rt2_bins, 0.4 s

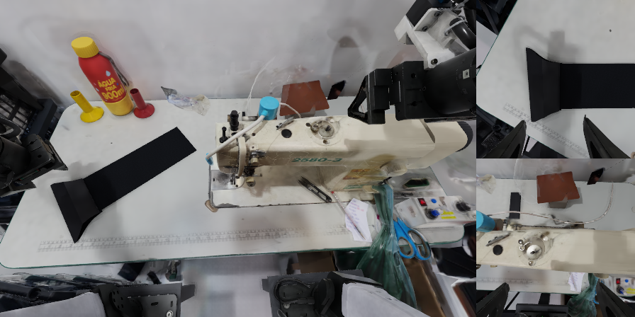R 270 -252 322, 49 1 -87, 2 -100 1, 92. L 271 374 143, 18 13 -98, 60 -80 1, 60. Camera 62 -6 552, 49 -6 -87, -6 -100 3

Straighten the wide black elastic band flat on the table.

0 128 128 128 128 128 128 0 168 76 115 128 130 128 171
